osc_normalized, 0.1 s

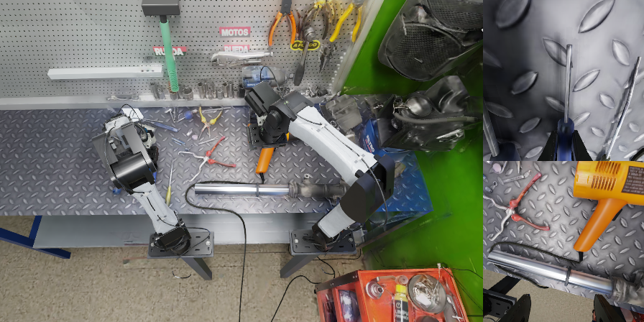R 254 -29 215, 22 18 -96, 17 -97 -14, 59. L 277 350 24, -5 -20 -98, 2 -98 20, 14. Camera -196 45 949, 47 -2 -88, -2 -100 1

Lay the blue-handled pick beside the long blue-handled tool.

[0.000, 0.000, 0.000, 0.000, 0.000, 0.000, -0.30, -0.003, 0.002, 0.001, 0.000, 0.000, 0.000, 1.00]
